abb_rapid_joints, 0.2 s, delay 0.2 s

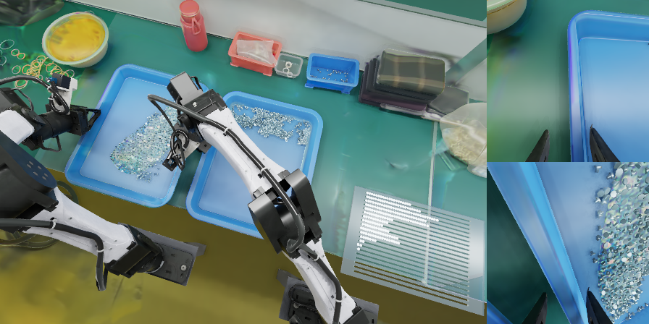R joints 52 146 132 -59 -12 -110, 316 233 30, 0 36 -93, 28 90 34, 36. L joints 58 114 68 -21 42 48, 314 536 41, 72 -8 -69, -1 -99 11, 38. Camera 94 17 700, 29 9 -95, 29 -96 0
T_ROB_R: MoveAbsJ [51.8,146.1,131.7,-59.3,-12.2,-109.8], vmax, fine, tool0;
T_ROB_R: g_MoveTo 36.0;
T_ROB_L: MoveAbsJ [58.4,113.7,68.4,-20.8,41.6,47.5], vmax, fine, tool0;
T_ROB_L: g_MoveTo 37.6;

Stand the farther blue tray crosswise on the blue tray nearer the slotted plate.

T_ROB_R: MoveAbsJ [51.9,146.5,132.8,-59.2,-12.1,-109.5], vmax, fine, tool0;
T_ROB_R: g_MoveTo 0.0;
T_ROB_L: MoveAbsJ [58.2,113.8,66.3,-20.8,40.9,47.3], vmax, fine, tool0;
T_ROB_L: g_MoveTo 0.0;
